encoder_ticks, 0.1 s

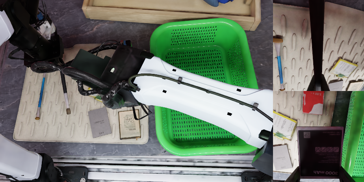R joints 66 120 109 -73 13 56, 212 70 121, 26 -1 -97, 15 -99 5, 62. L joints 3 99 74 -65 8 -8, 314 295 89, 2 -15 -99, 19 -97 15, 10. Camera 7 11 705, 34 9 -94, 3 -100 -8
2793,3410,3285,1219,2191,2681,62,2080,3176,2895,1311,2145,1959,10

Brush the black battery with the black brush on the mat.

2796,3384,3286,1217,2183,2668,50,2101,3090,2810,1536,2289,1822,0
